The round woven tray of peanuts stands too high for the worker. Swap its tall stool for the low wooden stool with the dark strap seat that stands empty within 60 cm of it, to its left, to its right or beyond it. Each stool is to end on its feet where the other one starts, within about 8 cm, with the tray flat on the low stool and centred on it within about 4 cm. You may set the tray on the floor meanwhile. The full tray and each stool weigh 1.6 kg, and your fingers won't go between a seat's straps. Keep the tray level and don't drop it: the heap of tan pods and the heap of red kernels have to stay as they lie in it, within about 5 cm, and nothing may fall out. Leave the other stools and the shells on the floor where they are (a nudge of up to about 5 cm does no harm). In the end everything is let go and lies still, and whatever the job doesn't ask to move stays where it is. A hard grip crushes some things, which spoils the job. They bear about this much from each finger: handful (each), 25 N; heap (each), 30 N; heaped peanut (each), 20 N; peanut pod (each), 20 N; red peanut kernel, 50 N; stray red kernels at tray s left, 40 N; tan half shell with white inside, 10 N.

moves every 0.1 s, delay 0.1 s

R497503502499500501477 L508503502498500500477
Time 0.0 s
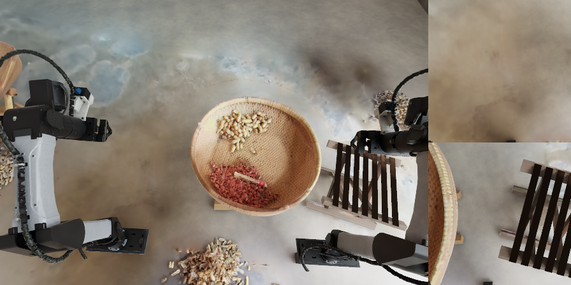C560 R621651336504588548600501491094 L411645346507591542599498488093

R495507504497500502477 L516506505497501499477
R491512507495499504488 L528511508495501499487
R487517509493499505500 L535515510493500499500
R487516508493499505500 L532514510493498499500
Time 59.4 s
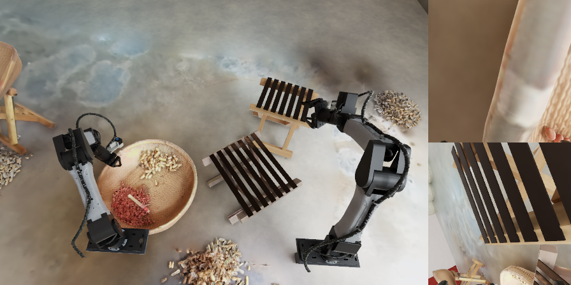C560 R602693408451554569525584452071 L372776380515599497585486449075

R519482514514493506500
R521484516515493506500
R521485517517492507500
R525488521519491508500
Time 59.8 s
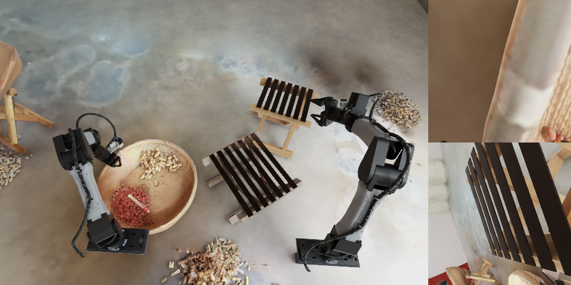C560 R613693412448545573520589459071 L372776380515599497585486449075

R518490515516492507500
R520493515515493507500
R517494518517493508500
R520496524519492508500
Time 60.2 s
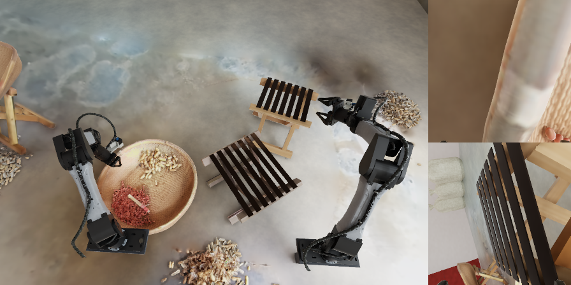C560 R623696418445534576514594468071 L372776380515599497585486449075

R511495516515493507500
R510500516514493507500
R510500518515493507500
R509498521517493506500
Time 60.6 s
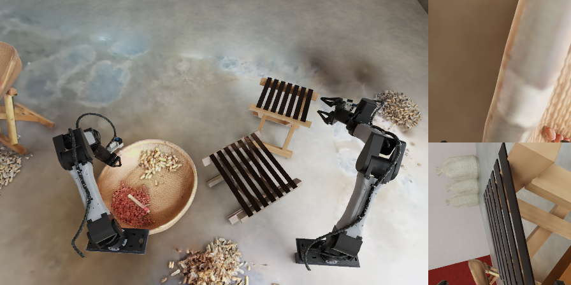C560 R629702425441523578507597477071 L372776380515599497585486449075

R506505516514494506500
R503505512512494505500
R501499511512494504500
R499492508511495502500
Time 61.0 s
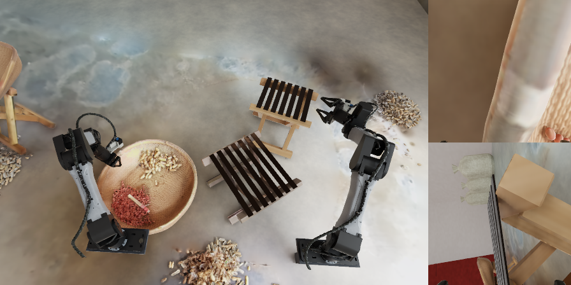C560 R632709431439513578501599484071 L372776380515599497585486449075

R497492505510495502500
R497492503510495502500
R496494503509495502500
R495498501508495501500
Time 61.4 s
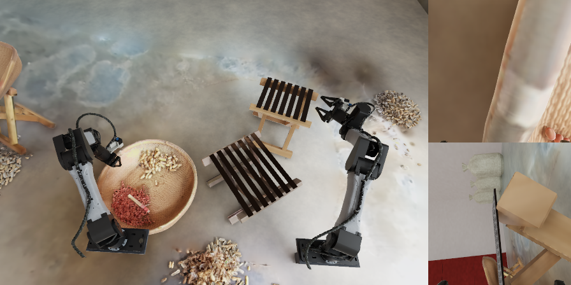C560 R632710433438507578498599490071 L372776380515599497585486449075

R495498500507496501500
R495496501507496501500
R494496501507496501500
R495495501507496500500
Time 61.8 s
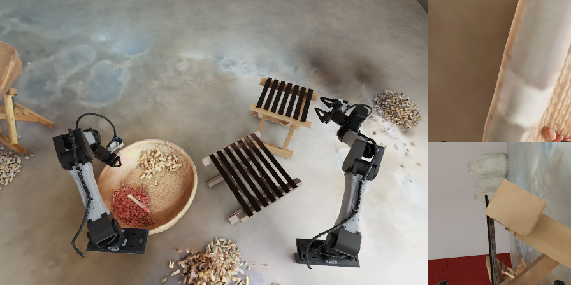C560 R633713435438504579495600492071 L372776380515599497585486449075

R495494499506496500500
R495493497505496499500
R495491497505496499500
R495491497505496498500
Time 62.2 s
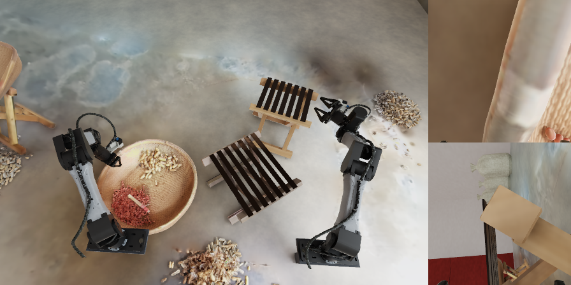C560 R633713435438502579494600493071 L372776380515599497585486449075

R495491496505496498500
R496493497504497498500
R497495498503497499500
R498497499
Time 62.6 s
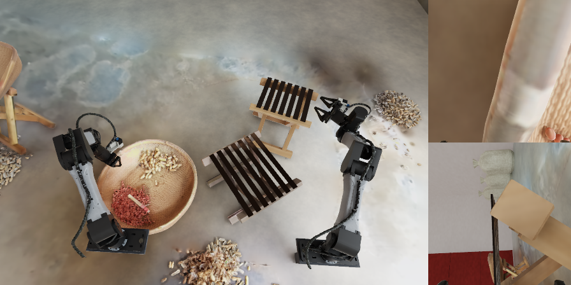C560 R632711434436500577496600496071 L372776380515599497585486449075

R499498499
hold
R500503500
R500503500
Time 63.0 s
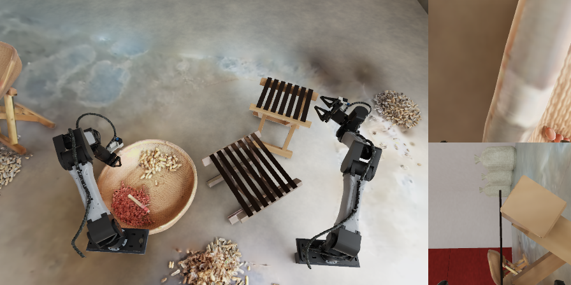C560 R632710434435499576496600498071 L372776380515599497585486449075

R500503500
R500503500
R500503500
R500503500
R500503500
R485503501499498500500
R470503503499496500500
R467503503499495500500
R457500504500493500500
R455497505501493499500
R464497504501495499500
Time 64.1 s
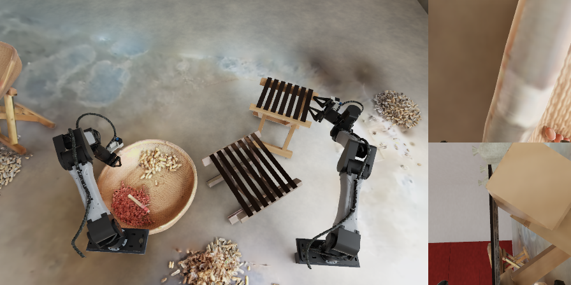C560 R620712435430500572496600496071 L372776380515599497585486449075

R472497503501496499500
R483498502
R491497502
R496497501501500500460
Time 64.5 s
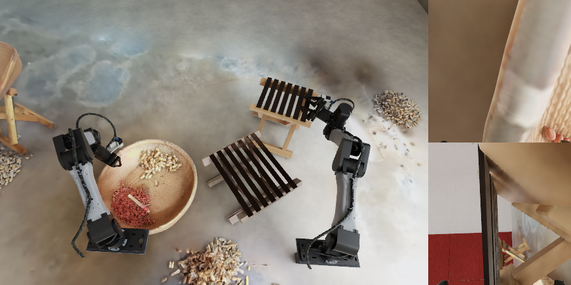C560 R613712435427500569496600496071 L372776380515599497585485449075

R497497501501500499460
R497497501501500499460
R497497501501500499469
R497497501501500499479
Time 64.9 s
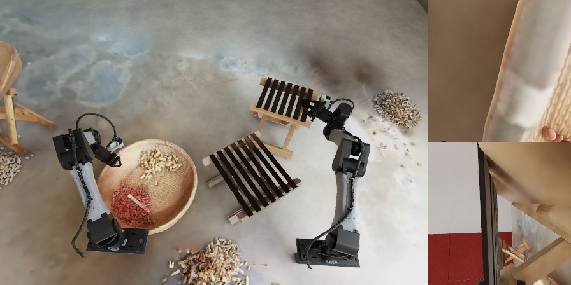C560 R613711435427499569497600498005 L372776380515599497585485449075

R497501501
R497500501
R497500501
R498493500
R500486499
R502473497
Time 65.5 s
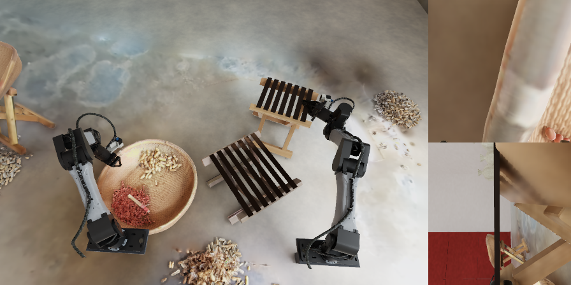C560 R613711435427499569497600498005 L372776380515599497585485449075

R504459496
R506448495
R508437495
R510430495500498503496
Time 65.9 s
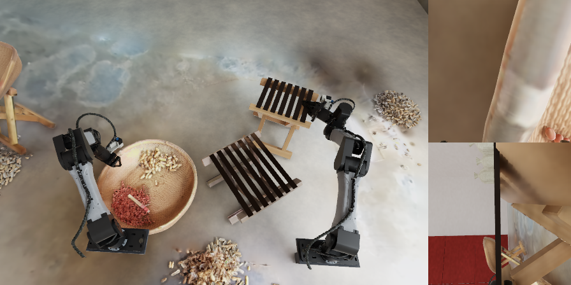C560 R612711434429503570500600496006 L372776380515599497585485449075

R509430497501497504496
R508423496502496504496
R508424496503496504496
R508425495503496504496
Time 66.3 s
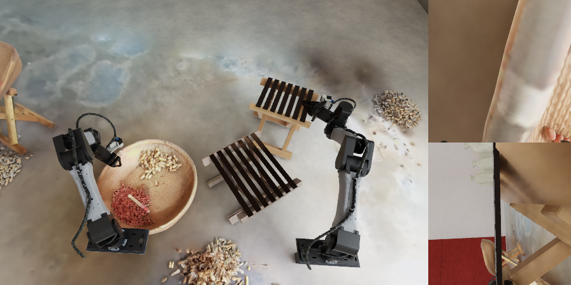C560 R612710435430505571501600493006 L372776380515599497585485449075

R508427495504496505496
R507428495505495504496
R507428495505495504496
R507428495505495504496
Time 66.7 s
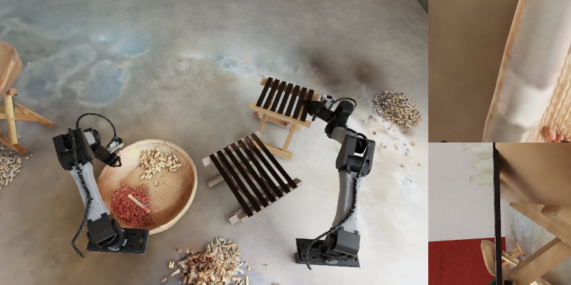C560 R613710434430506571500600492006 L372776380515599497585485449075

R506429495505495504496
R505427495506495504496
R501426495509495502496
R496431497512495500496
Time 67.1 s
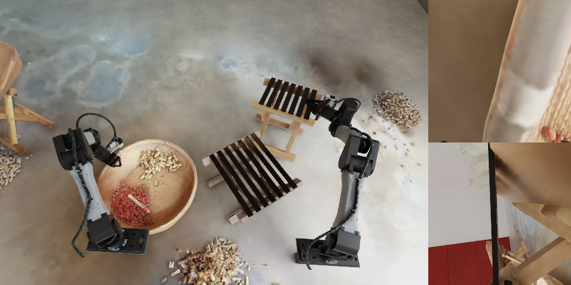C560 R617706434430508571495599484006 L372776380515599497585485449075

R492436498513495499496
R489437499515495498496
R489437499516495498496
R489437499516494498496
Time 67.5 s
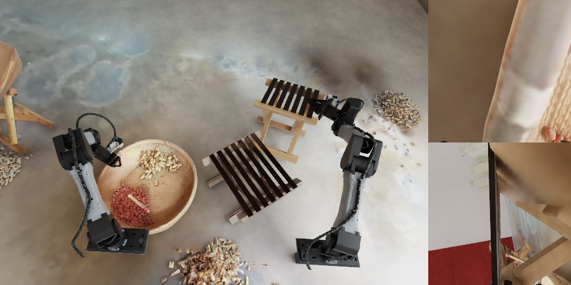C560 R618706433431508571494598483006 L372776380515599497585485449075

R489437499516494498496
R490438499516495497496
R492440499516495497496
R493442500518496495496
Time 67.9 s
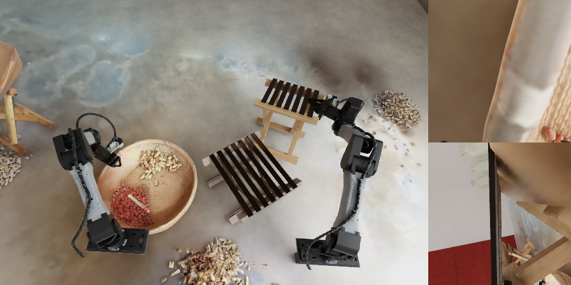C560 R618705433429508570491598480006 L372776380515599497585485449075

R495444502519498494496
R498446505519500493496
R501449506519502493496
R503453507517503494496
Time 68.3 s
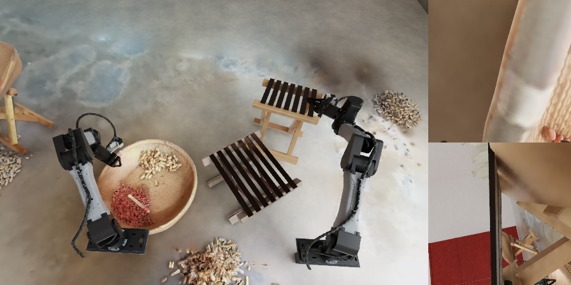C560 R615701432425506566491598482006 L372776380515599497585485449075

R505459506515503494496
R505465506513503495496
R505472505510503496496
R504479504508503497496
